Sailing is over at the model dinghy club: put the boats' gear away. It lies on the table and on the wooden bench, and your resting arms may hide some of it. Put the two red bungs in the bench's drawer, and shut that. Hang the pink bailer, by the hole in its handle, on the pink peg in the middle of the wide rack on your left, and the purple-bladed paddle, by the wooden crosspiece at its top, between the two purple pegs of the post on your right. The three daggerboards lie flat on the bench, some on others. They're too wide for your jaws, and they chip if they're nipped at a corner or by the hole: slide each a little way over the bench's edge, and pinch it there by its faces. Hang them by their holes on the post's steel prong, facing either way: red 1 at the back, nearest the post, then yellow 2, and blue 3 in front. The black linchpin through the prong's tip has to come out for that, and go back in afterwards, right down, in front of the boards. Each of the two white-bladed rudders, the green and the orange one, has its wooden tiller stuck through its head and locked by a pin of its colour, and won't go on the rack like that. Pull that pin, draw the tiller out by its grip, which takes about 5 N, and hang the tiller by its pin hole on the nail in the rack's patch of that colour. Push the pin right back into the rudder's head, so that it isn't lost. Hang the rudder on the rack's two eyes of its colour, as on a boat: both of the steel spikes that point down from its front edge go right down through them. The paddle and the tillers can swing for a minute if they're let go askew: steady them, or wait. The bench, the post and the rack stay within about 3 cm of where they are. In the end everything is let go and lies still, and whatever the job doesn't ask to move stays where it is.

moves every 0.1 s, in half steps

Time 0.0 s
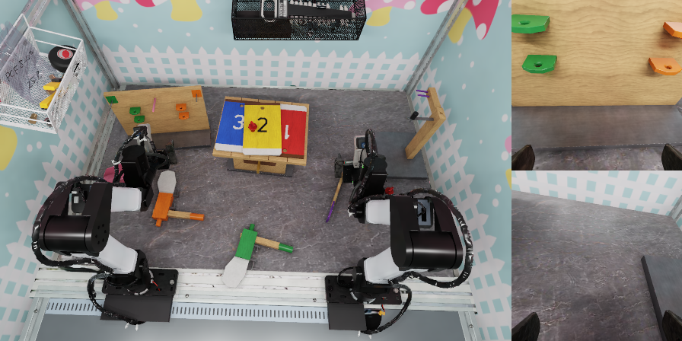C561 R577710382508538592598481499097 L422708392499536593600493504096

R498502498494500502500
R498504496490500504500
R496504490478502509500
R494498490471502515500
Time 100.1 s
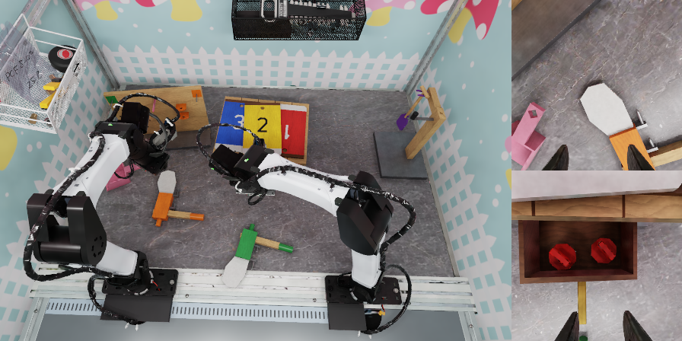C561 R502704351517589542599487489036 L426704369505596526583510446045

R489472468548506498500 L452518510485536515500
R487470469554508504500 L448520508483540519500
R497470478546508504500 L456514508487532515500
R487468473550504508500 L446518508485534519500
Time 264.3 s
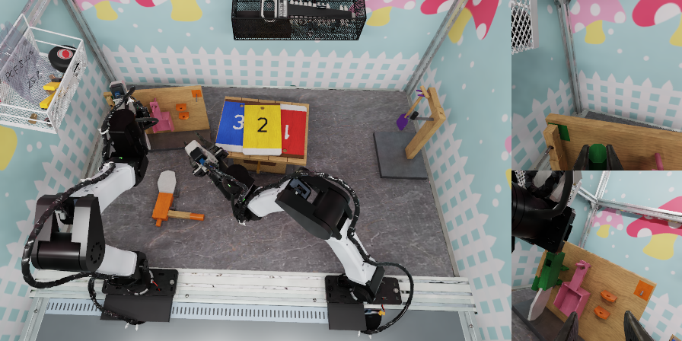C561 R454679376437476574576464554037 L409670404467509594594504533013

L492476502512498497500
L492476502512498497500
L490476502512498497500
L490476502510498498500
L492476502510498498500
L492476502510498498500
L490476502510498498500
L490476502510498498500
L492476502510498498500
L490476502510498498500
L490476502510498498500
L490476502510498498500
L492476502510498498500
L490476502510498498500
L492476502510500498500
L494476502510500498500
L496476502510500498500
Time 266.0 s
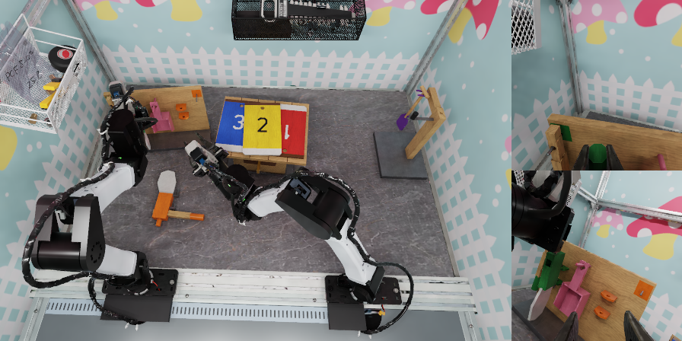C561 R454679376437476574576464554037 L409670404466509594594504534013

L496476502510500498500
L496476502510500498500
L496476502510500498500
L496476502510500498500
L496476502510500498500
L498478502510500498500
L498482502508500498500
L500486502506500498500
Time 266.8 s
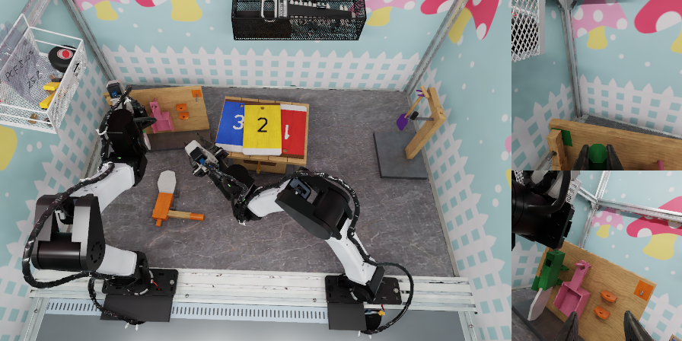C561 R454679376437476574576464554037 L408669404466506594594502534014

L500490502
L500490502
L500492502
L500492502
L500492502504500500500
L500492502506500502500
L500494500510500504500
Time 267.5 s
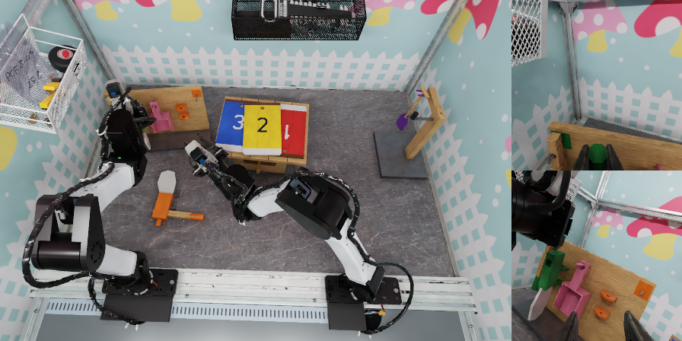C561 R454679376437476574576464554037 L408667404466504594594500534014

L500500500512500505500
L500508498512500505500
L500506498514500507500
L500498498512500507500
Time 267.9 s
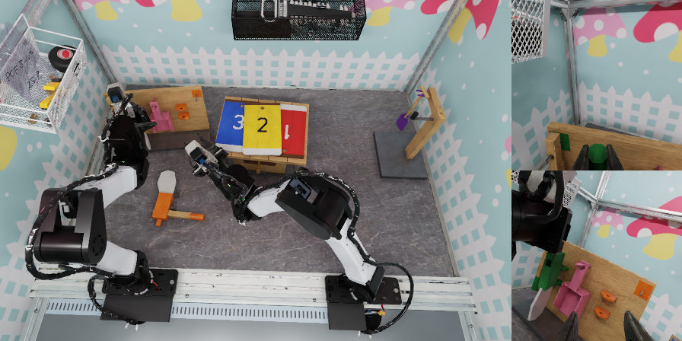C561 R454679376437476574576464554037 L408669404466499594594500534014

L500492498512500507500
L500490498508500506500
L500496498
hold
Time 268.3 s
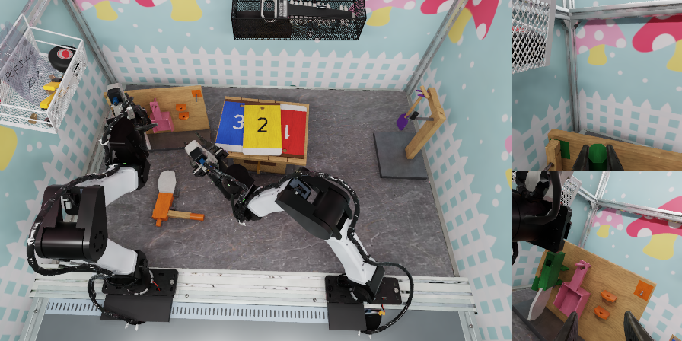C561 R454679376437476574576464554037 L408667404466493594594499534014

L500506500
L500510500
L500510500
L500510500
L500512500
L500512500
L500512500
L500512500
L500512500
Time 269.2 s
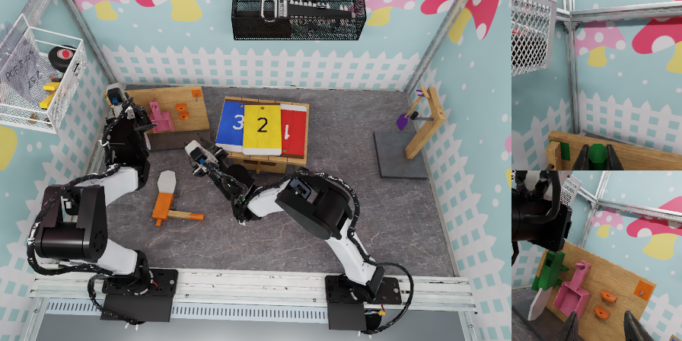C561 R454679376437476574576464554037 L408667404466493594594499534014

L500510500
L500506500
hold
hold
